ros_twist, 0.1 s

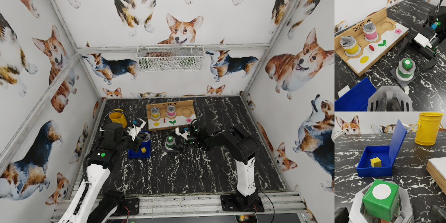R 328 27 70, 4 98 -21, 100 -4 1, 90. L 265 169 240, 63 -58 -52, -68 -73 0, 8. Camera -119 58 878, 64 -1 -77, -3 -100 -1

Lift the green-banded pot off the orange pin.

right_twist: {linear: {x: -0.004, y: -0.001, z: 0.007}, angular: {x: 0.00, y: 0.00, z: 0.00}}
right_gripper: {position: 0.091}
left_twist: {linear: {x: 0.000, y: 0.000, z: 0.000}, angular: {x: 0.00, y: 0.00, z: 0.00}}
left_gripper: {position: 0.000}
